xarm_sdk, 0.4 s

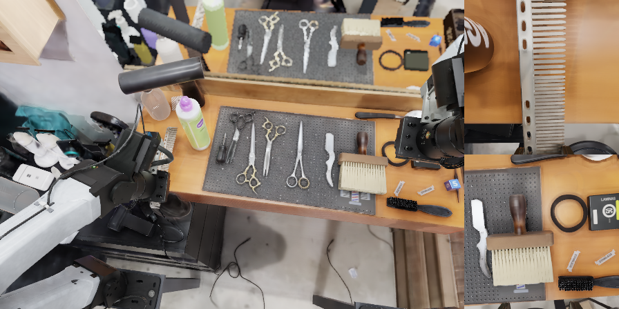R 323 -259 191, 35 -4 -94, -8 -100 1, 40. L 234 253 54, 30 0 -95, 0 -100 -1, 25. Camera 55 5 714, 38 12 -92, 13 -99 -7
right.set_servo_cartesian([322.6, -258.7, 191.0, 179.6, -20.5, -4.7])
right.set_gripper_position(367)
left.set_servo_cartesian([233.5, 253.4, 53.9, -179.6, -17.4, -0.4])
left.set_gripper_position(227)

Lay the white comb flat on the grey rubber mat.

right.set_servo_cartesian([322.9, -258.8, 191.0, 179.6, -20.5, -4.7])
right.set_gripper_position(372)
left.set_servo_cartesian([175.3, 241.0, 60.6, -179.7, -16.6, -5.2])
left.set_gripper_position(97)
